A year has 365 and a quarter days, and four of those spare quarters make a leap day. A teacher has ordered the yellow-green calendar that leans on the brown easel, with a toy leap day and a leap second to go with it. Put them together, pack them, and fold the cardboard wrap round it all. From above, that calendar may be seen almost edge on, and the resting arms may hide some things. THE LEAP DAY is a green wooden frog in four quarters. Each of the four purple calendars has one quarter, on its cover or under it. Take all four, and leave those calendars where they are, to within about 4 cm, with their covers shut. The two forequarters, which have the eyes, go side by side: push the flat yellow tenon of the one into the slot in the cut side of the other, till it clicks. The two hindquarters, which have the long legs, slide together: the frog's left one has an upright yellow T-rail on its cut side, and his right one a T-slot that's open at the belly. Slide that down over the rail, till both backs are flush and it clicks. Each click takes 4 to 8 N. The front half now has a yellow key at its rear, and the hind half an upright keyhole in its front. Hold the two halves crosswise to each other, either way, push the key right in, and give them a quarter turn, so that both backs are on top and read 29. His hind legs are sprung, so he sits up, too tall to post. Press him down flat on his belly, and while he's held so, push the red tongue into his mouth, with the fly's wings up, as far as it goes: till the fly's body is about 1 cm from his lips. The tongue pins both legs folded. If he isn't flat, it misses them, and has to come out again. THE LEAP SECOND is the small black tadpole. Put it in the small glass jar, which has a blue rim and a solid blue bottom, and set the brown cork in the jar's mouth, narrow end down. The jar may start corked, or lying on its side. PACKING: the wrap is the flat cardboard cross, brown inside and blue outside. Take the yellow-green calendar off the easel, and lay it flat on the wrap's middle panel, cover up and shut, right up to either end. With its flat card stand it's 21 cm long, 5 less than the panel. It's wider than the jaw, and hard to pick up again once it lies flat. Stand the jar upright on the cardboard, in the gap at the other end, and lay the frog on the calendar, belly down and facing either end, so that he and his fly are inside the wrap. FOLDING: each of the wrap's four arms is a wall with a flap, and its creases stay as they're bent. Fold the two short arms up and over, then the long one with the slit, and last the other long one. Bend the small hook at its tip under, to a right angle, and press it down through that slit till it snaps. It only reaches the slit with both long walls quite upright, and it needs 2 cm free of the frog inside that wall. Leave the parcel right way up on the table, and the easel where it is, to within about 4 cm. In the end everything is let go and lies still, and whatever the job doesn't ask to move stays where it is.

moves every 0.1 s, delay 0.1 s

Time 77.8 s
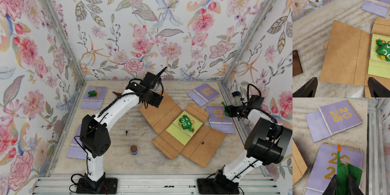C551 R629697389489570571599500515017 L508669386528581551586502449081

L455474515506479499500
L453472516507478499500
L457471515508480499500
L455469516509479498495
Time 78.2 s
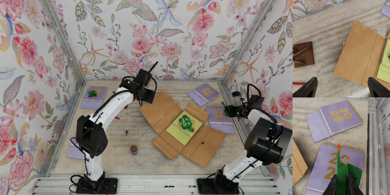C551 R629697389489570571599501515017 L496667390517582555594503466080

L454467517509478498495
L458468516509480498500
L456474517509479499500
L455482516507479500500
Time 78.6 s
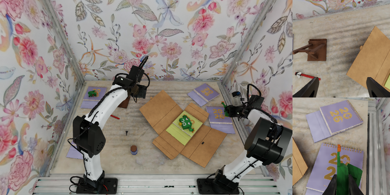C551 R629697389489570571599501515017 L484664394507580559599503484076

L458486515506480500500
L455489516506479501500
L454492518506478501500
L458494517506480501500
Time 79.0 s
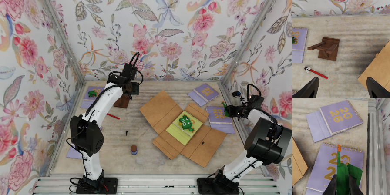C551 R629697389489570571599501515017 L471664398496580560600503502076

L456497519506479501494
L455499520506479502494
L458498520506480502500
L457498522507479502500
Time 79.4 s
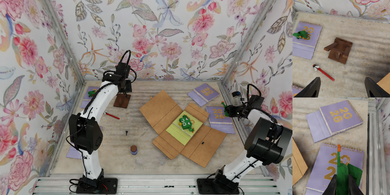C551 R629697389489570571599501515017 L459666401485580558598504520071

L456497522508479501500
L458497521509480501500
L456500521509479502500
L456501522509479502500
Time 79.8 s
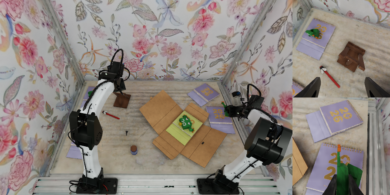C551 R629697389489570571599501515017 L447669406474579555593504538071

L457502521508480502500
L455503521508479502500
L454504520508479503500
L456505519508479503500
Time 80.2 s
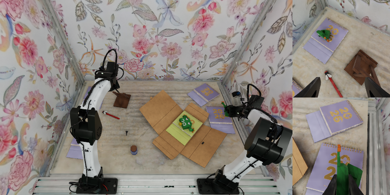C551 R629697389489570571599501515017 L436674409466579551586504552071

L456508518507479503500
L455510518507479503500
L455511517507479504500
L455515515506480504500
